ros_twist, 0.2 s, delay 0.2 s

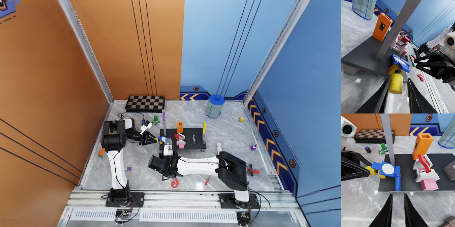R 245 75 104, 85 2 -53, 3 -100 0, 22. L 320 164 90, -12 -97 -21, -80 -2 60, 36. Camera -131 52 897, 64 1 -77, 1 -100 -1

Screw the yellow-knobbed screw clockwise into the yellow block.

right_twist: {linear: {x: 0.000, y: 0.000, z: 0.000}, angular: {x: 0.00, y: 0.00, z: 0.00}}
right_gripper: {position: 0.021}
left_twist: {linear: {x: 0.006, y: 0.019, z: -0.003}, angular: {x: 0.00, y: 0.00, z: 0.04}}
left_gripper: {position: 0.029}
